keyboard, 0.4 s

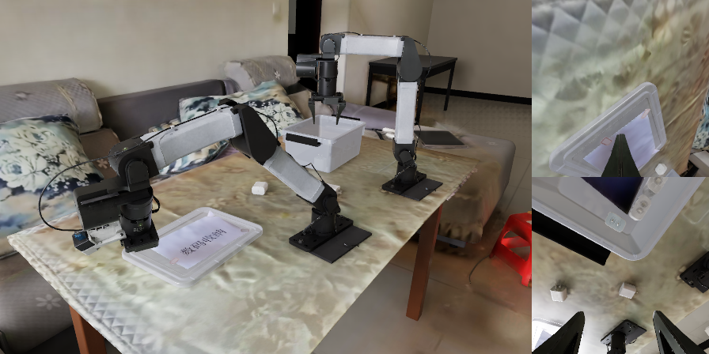R 198 344 1292, 1 100 -1, 99 -1 -11, 72. L -278 470 729, -25 87 43, -44 -49 75, 0. Camera 553, 0 39 92, 100 0 0

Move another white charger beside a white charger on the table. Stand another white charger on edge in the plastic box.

R> d4 f11 s31 i10 q11 l4
